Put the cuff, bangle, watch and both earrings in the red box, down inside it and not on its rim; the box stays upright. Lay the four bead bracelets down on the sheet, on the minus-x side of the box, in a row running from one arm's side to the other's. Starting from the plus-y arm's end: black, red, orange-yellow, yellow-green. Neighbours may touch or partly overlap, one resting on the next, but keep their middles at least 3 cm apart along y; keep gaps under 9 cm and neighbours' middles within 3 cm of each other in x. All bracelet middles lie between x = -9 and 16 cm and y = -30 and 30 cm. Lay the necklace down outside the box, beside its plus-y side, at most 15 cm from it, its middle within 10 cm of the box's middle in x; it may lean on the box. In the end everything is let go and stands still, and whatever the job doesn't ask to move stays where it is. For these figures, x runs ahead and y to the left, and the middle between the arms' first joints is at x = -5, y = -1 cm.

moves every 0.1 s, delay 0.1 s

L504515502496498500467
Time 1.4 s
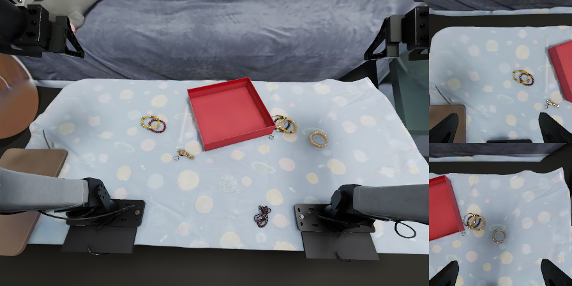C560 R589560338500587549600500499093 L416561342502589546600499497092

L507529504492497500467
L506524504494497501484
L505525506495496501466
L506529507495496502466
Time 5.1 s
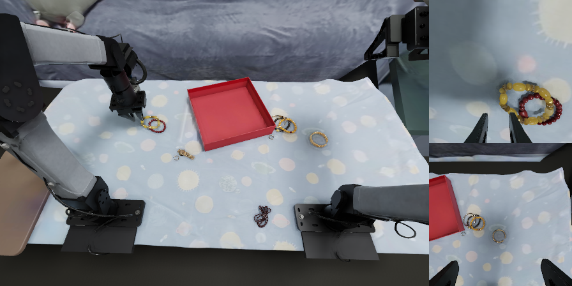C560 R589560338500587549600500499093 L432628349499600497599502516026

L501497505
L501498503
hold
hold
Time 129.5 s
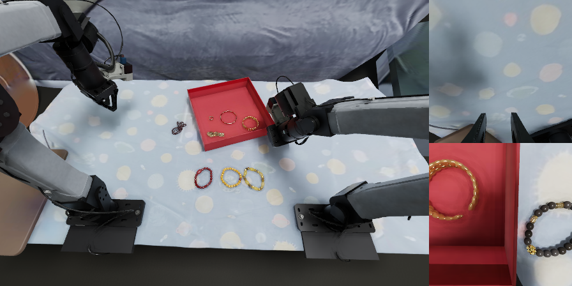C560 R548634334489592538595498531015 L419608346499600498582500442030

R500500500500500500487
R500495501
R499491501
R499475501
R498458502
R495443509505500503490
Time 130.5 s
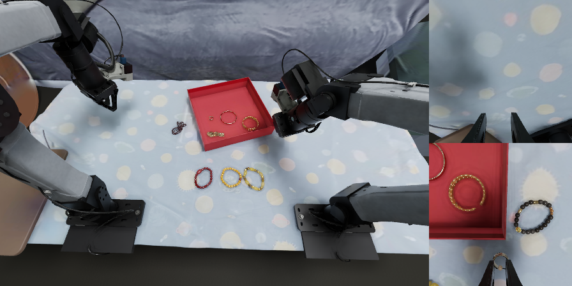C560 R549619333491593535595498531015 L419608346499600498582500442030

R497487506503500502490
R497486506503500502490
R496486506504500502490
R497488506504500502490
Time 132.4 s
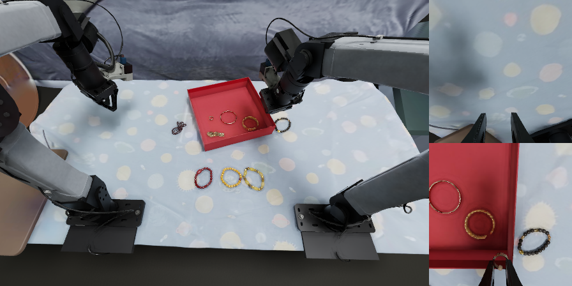C560 R540613348493596527595498532015 L419608346499600498582500442030

R477516529490501497490
R477520529490501497490
R477523527490501497490
R480531521490502496490
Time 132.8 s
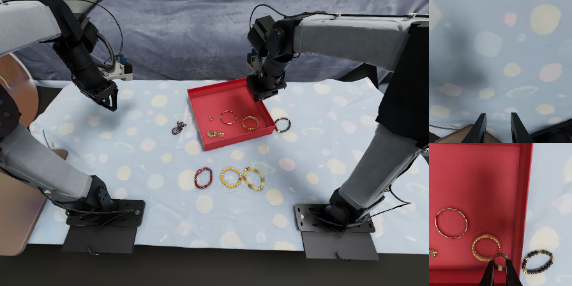C560 R533614360495598520595498532015 L419608346499600498582500442030

R484535514490502496490
R487536508490501496490
R491534502489501496490
R493531498490501497490
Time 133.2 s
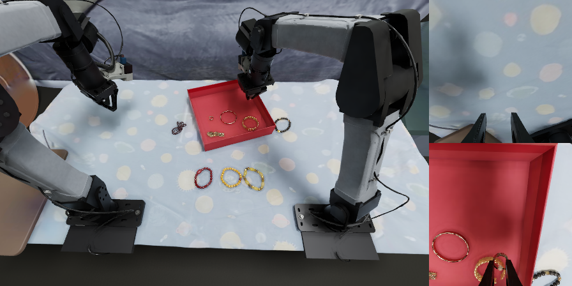C560 R529621367498599512595498531015 L419608346499600498582500442030

R495528496491501497490
R496526495491501497490
R497522495493501497490
R498522494494501498490
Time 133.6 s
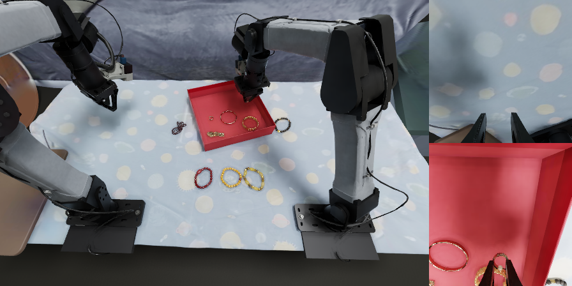C560 R528626368499600506595499531015 L419608346499600498582500442030

R499522493494501498490
R499524493494501497490
R499526493493501497490
R500524493494501497490
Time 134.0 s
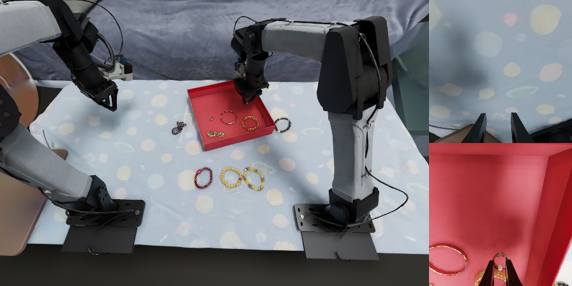C560 R528628368500600504595499532015 L419608346499600498582500442030

R500520494495501498490
R500517494496501498490
R500517493495501498490
R500517493495501497490
R500517493496501498490
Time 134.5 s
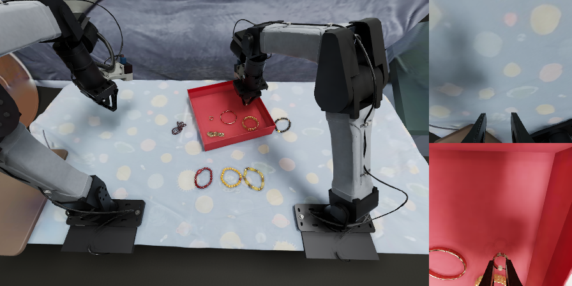C560 R528630368500600503595499532015 L419608346499600498582500442030

R500514495497501498490
R500509494497501498490
R500506495
R499505496
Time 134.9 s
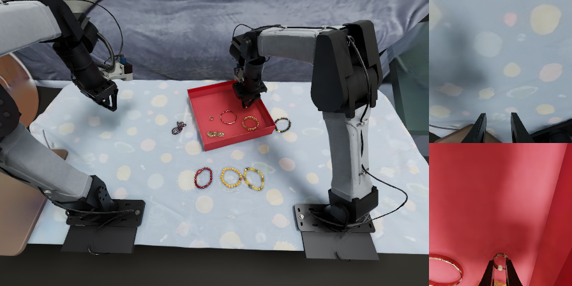C560 R528633367501600501595499531015 L419608346499600498582500442030

R499502498
R500502498
R500502498
R500502498
R500502498
R500502498
R500502498
R500502498
R500502498
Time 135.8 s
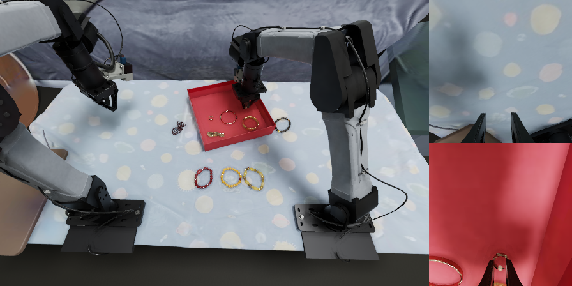C560 R528633367502600501595498530015 L419608346499600498582500442030

R500502498
R500502498499499500517
R500502499499499500517
R500501499500500500513
R500497502
R500497502
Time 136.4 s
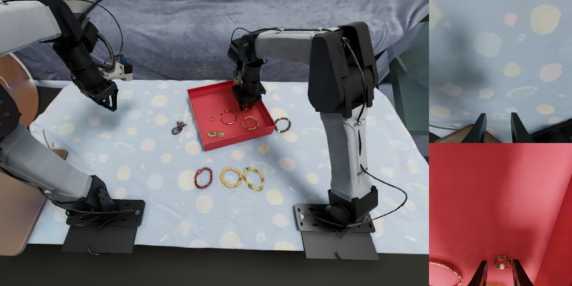C560 R528634366503600499595498531030 L419608346499600498582500442030

R501497501
R499489504
R497481507501502501500
R497465508501506501500
R495452512504511502500
R506449506505514502500
R518451500505516502500
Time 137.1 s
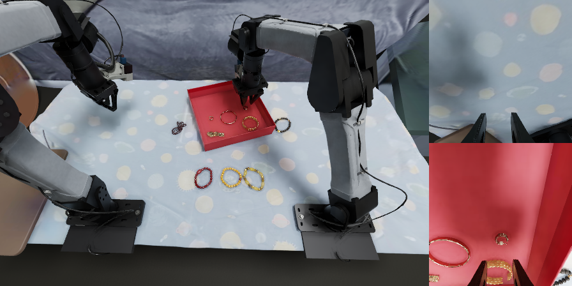C560 R528626365504600495596497526030 L419608346499600498582500442030

R530459494505516502500
R538462493507515503500
R544471491507514503500
R544480490506513502500
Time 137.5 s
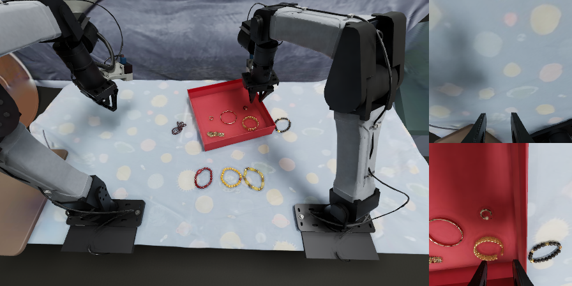C560 R535618360504600494599497513030 L419608346499600498582500442030

R543484487505512501500
R542485487505512501500
R543487488505512501500
R543490489506512501500
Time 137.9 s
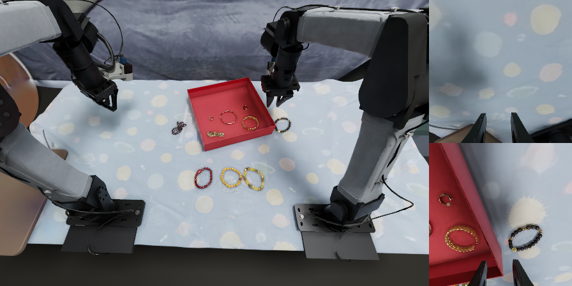C560 R549617354503600494600497502030 L419608346499600498582500442030

R541493490505511501500
R535500491505511501500
R528505494505510501500
R523507495504509500500
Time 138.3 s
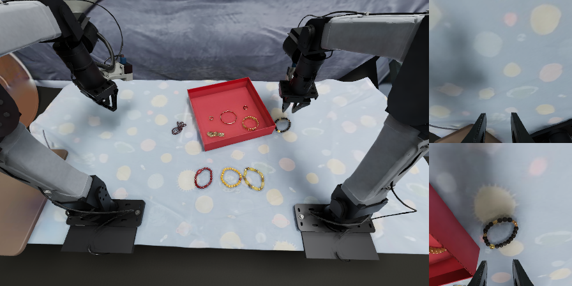C560 R560620350502600495599497490030 L419608346499600498582500442030

R520504496504508500500
R514497500505506500500
R510496503506505500500
R507496505506505500500
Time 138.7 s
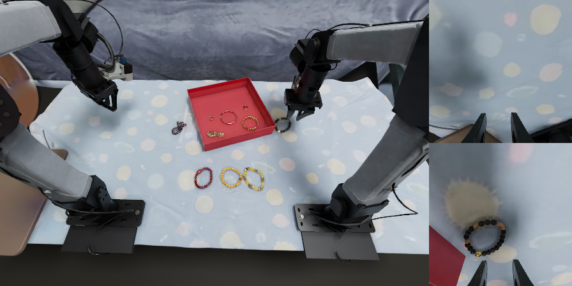C560 R565625347502600494599497485030 L419608346499600498582500442030

R507498504505505500500
R507498504505505500500
R507499504505505500500
R507500504504506500500
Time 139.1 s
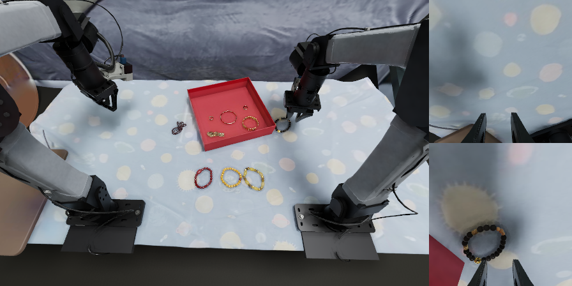C560 R565627348502600495598497482030 L419608346499600498582500442030

R507500504504506500500
R506498504503505500500
R506496503503504500500
R506495504503503500500
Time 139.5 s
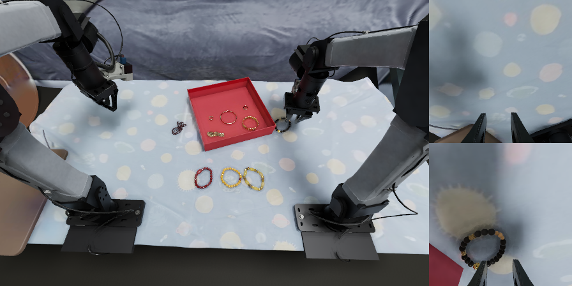C560 R565629348502600496598498480030 L419608346499600498582500442030

R506495504503503500500
R506495504503503500500
R506495504503503500500
R505495503503502500500
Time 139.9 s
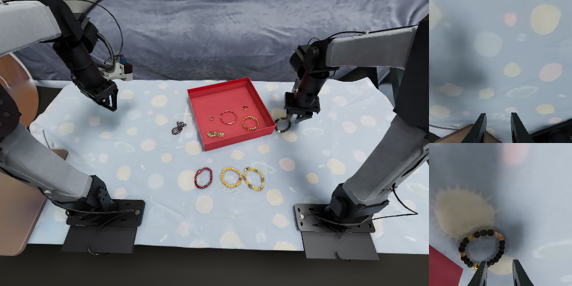C560 R565629348502600496598498479030 L419608346499600498582500442030

R503495503
R501495502
R501495502
R500497501
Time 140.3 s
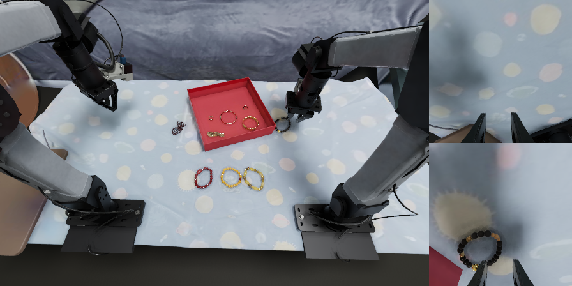C560 R566628348501600498597498477030 L419608346499600498582500442030

hold
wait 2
R500506499500500500496
R500510499500499500500
R501512497
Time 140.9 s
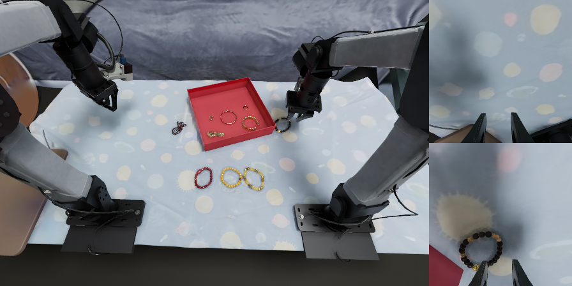C560 R566629349501600500597499477028 L419608346499600498582500442030

R501509497
R501509498
R500510499
R500513498
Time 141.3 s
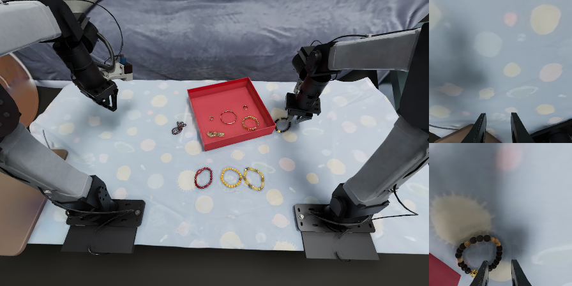C560 R566630349501600501597499477027 L419608346499600498582500442030

R501512497497499499500
R501512496497499499500
R500513497497499499500
R500513496496499499500
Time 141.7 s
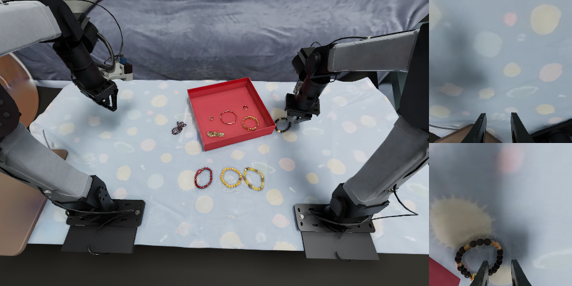C560 R566631349501600502597500477027 L419608346499600498582500442030

R500512496496499499500
R500511496496499499500
R500511496496499499500
R500511496496499499500
R500511496496499499500
R500510497497499499500
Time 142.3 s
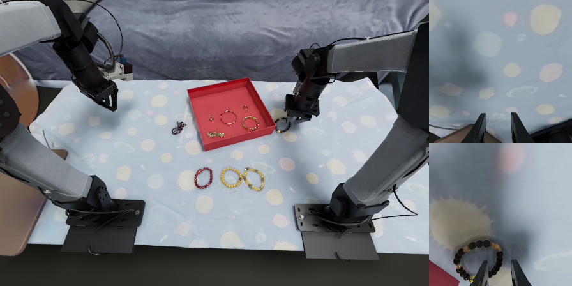C560 R566633349501600501597499477027 L419608346499600498582500442030

R500506498
R500503499
hold
hold
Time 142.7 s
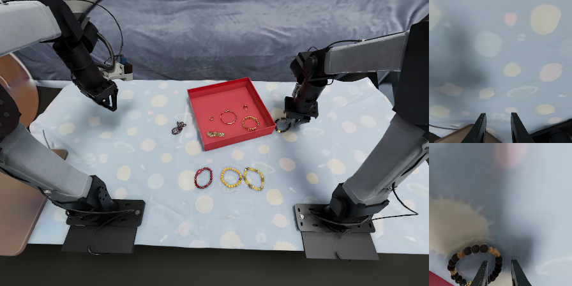C560 R566634348501600499597499477027 L419608346499600498582500442030

R500501500500499500474
R500500500500499500474
R500500499500499500493
R500500500500500500494
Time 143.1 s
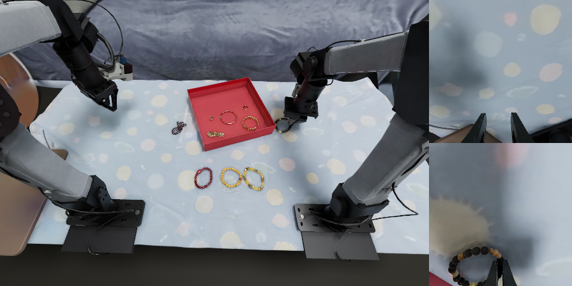C560 R566634348501600499597499478007 L419608346499600498582500442030

R500500499500500500494
R500500499500500500494
R500496503
R499491506
R499475506
R499459508
R499446511504500501494
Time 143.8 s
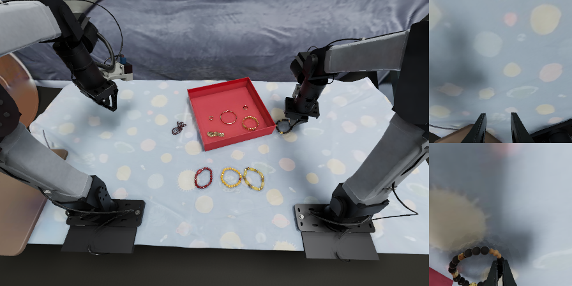C560 R567633346502600494598497478007 L419608346499600498582500442030

R498438511507500501494
R498449512509500502494
R498464514510500502494
R498477511508500501494
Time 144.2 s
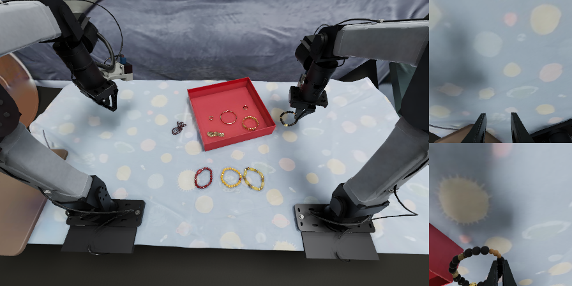C560 R567621346502600493598497478007 L419608346499600498582500442030

R498482508506500501494
R498482508506500501494
R499482508506500501494
R499483508506500501494
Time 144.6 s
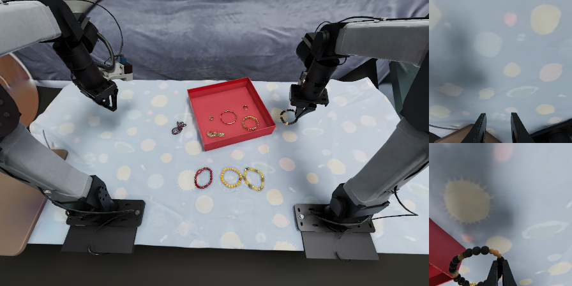C560 R567620347502600495598497478007 L419608346499600498582500442030

R499487506504500501494
R499494503
hold
hold
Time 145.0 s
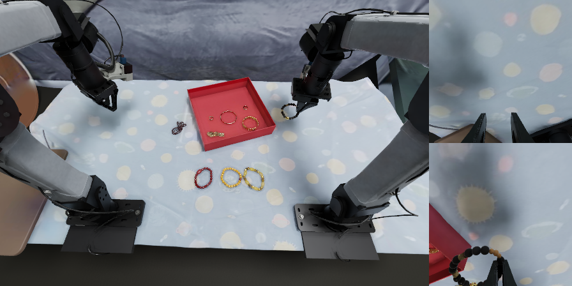C560 R566616349501600499598499478007 L419608346499600498582500442030

hold
R494498497500497500494
R488494494500495500494
R477493488500493500494
R466492484501492500494
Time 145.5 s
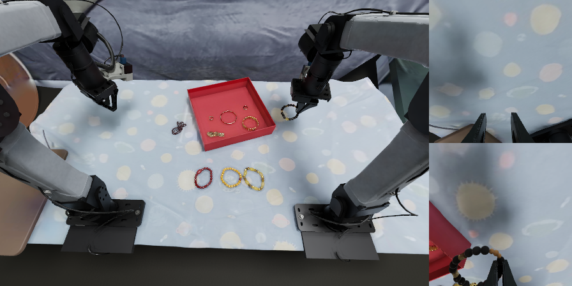C560 R565615347501600498598498481007 L419608346499600498582500442030

R468493485501494500494
R469497482500497500494
R468501480499498500494
R465502477499498500494
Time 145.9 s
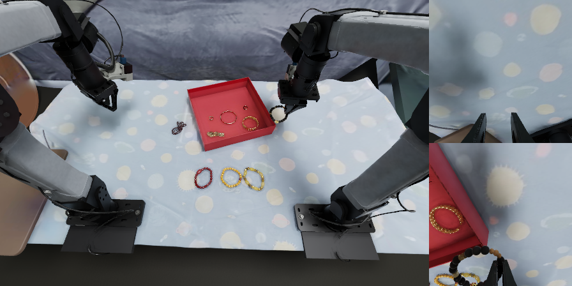C560 R553612343501600500600499491007 L419608346499600498582500442030

R464504474498498499494
R465505473498499499494
R466506473498499499494
R467506473498500499494
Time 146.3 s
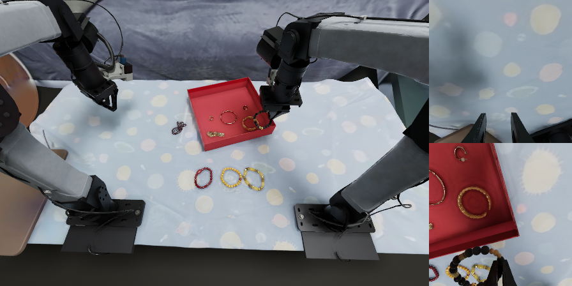C560 R540611337500600501600500499007 L419608346499600498582500442030

R466506474498500499494
R466506475498500499494
R465506477498499498494
R463506479498499498494
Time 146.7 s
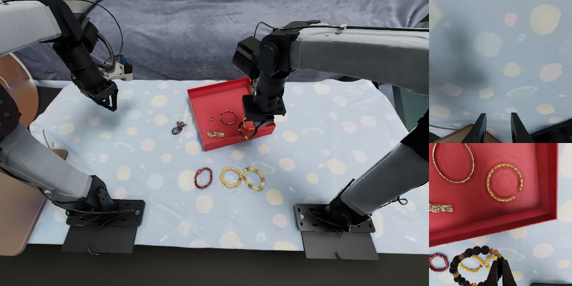C560 R528611329500600502600500505007 L419608346499600498582500442030

R462508481498499498494
R463511480497499497494
R463511479497499497494
R463510479498499498494
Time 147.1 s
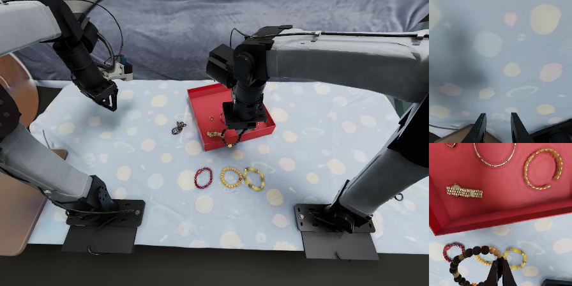C560 R515610323500600502599500511007 L419608346499600498582500442030

R463510479498499498494
R463510479498499497494
R463511479498499497494
R463513479498498497494
